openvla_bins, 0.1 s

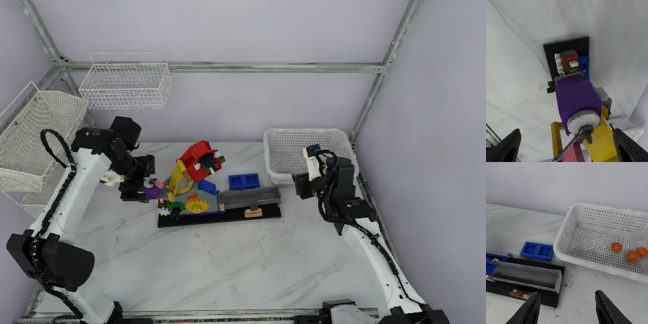R 182 39 807, -27 -29 92, 95 -22 21, 53. L -281 72 782, 15 48 86, 3 -87 49, 89. Camera 891, 1 -65 -76

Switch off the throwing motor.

117 126 128 134 121 122 147 127 127 124 130 130 132 244
